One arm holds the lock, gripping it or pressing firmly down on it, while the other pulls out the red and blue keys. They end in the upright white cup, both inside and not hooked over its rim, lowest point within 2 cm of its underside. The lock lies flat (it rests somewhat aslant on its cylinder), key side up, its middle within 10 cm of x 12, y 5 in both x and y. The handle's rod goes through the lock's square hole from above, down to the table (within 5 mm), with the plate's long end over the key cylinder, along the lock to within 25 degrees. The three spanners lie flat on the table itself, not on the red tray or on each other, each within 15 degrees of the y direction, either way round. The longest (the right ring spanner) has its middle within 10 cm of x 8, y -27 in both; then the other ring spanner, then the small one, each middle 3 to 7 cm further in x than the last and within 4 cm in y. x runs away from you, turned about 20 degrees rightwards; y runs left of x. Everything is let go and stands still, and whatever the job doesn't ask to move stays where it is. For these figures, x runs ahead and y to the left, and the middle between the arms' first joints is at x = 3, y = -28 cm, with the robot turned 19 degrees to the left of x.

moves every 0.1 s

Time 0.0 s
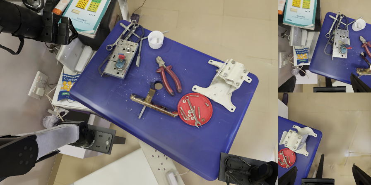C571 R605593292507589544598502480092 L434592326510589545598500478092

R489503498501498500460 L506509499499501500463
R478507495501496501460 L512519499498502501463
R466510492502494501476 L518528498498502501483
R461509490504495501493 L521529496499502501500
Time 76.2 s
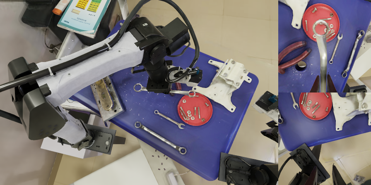C571 R571622261481596519572500569023 L509634292526594477481482404011

L498522474502511502490
L498522475502510502490
L498524472503511501490
L498527465502513502490
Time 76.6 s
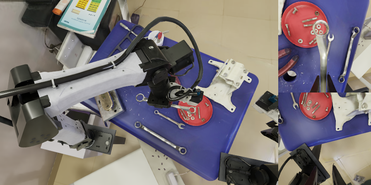C571 R571622261481596519572500569023 L509639284524594475471483406011

L497522474502510502490
L497522475502510502490
L497524472503511502490
L497526469502512502490
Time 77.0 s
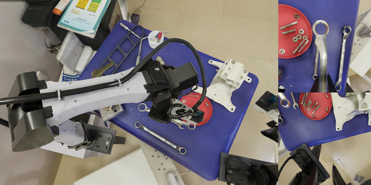C571 R571622261481596519572500569023 L510646272521594473458484411011

L496529475502510502490
L496529484502507502490
L495528489502505503490
L495522493502503503490
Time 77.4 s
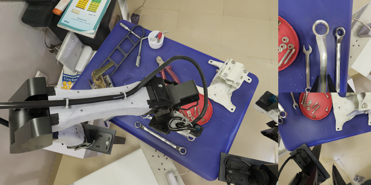C571 R571622261481596519572500569023 L510651266520594473451486414011

L495522497501502504490
L495524499501501504490
L494526500501501504490
L493527499500501506490
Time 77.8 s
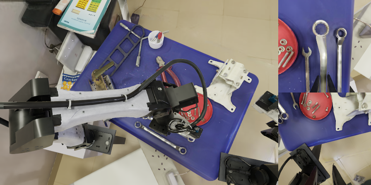C571 R571622261481596519572500569023 L511653266522594473450487414011

L492524499500501506490
L493525499500501506490
L493525499501501505490
L493526499500501505490
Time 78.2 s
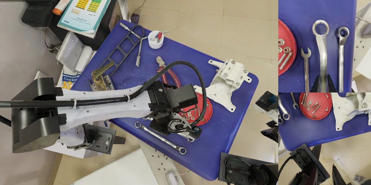C571 R571622261481596519572500569023 L511656266522594473450487414011

L492525499500501506490
L493522499500501506490
L493519499500501505490
L493518499500501505490
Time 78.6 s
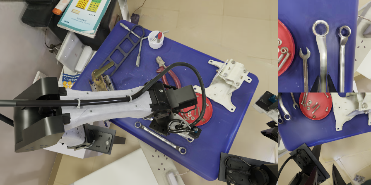C571 R571622261481596519572500569023 L511657266521594473450487414011

L493518499500501505490
L493518499500501505490
L493514499501501504490
L496508500
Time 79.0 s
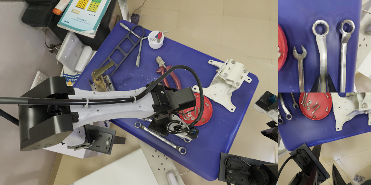C571 R571622261481596519572500569023 L509661266517595473451485414011

L499503500
hold
hold
hold
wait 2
